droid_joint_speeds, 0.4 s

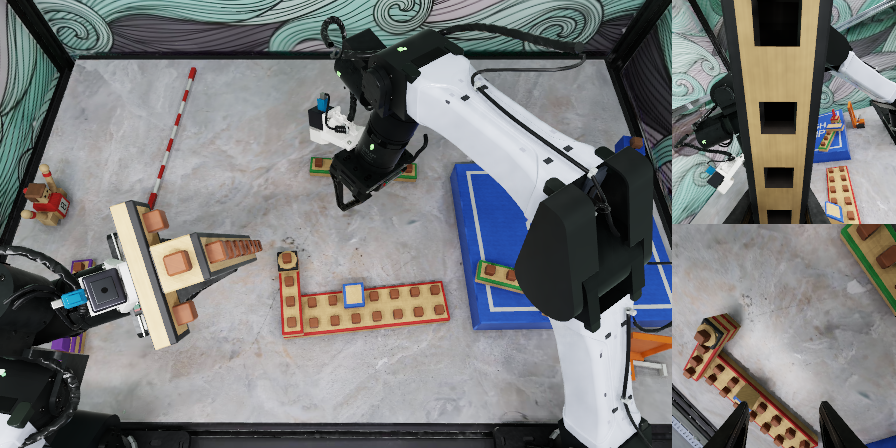R joints 33 129 118 -77 -18 -12, 348 -19 119, -12 28 -95, 69 -67 -28, 51. L joints -7 37 16 30 64 17, 181 126 282, 31 -95 8, -85 -31 -42, 31. Camera -3 7 717, 45 0 -89, 0 -100 0

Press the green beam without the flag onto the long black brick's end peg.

[-0.16, 0.08, 0.03, 0.27, -0.11, -0.73, 0.45, 0.00, 0.00, 0.00, 0.00, 0.00, 0.00, 0.81]
